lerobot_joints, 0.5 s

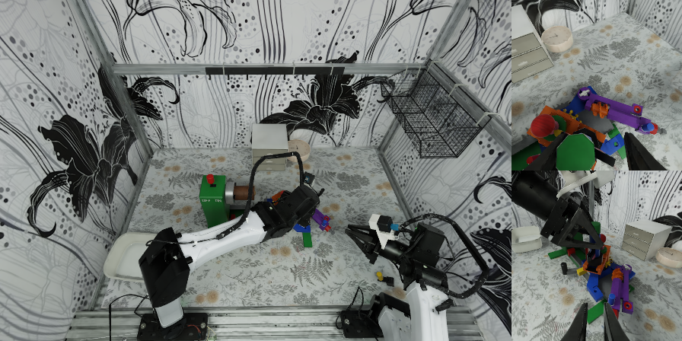R joints -25 36 25 -30 -75 -40, 203 -225 214, 60 78 -16, 79 -61 1, 18. L joints -59 101 84 -25 -20 -19, 303 -90 213, 68 -41 -61, -53 -85 -1, 54. Camera -125 60 884, 64 -1 -77, -1 -100 0
{"right_j1.pos": -25.4, "right_j2.pos": 35.5, "right_j3.pos": 24.7, "right_j4.pos": -29.7, "right_j5.pos": -75.0, "right_j6.pos": -39.5, "right_grip.pos": 19, "left_j1.pos": -59.3, "left_j2.pos": 100.9, "left_j3.pos": 83.5, "left_j4.pos": -24.7, "left_j5.pos": -20.1, "left_j6.pos": -18.9, "left_grip.pos": 57}

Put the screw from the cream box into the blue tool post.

{"right_j1.pos": -25.4, "right_j2.pos": 35.5, "right_j3.pos": 24.7, "right_j4.pos": -29.7, "right_j5.pos": -75.0, "right_j6.pos": -39.5, "right_grip.pos": 18, "left_j1.pos": -65.3, "left_j2.pos": 121.6, "left_j3.pos": 117.6, "left_j4.pos": -63.1, "left_j5.pos": -51.2, "left_j6.pos": -62.8, "left_grip.pos": 56}
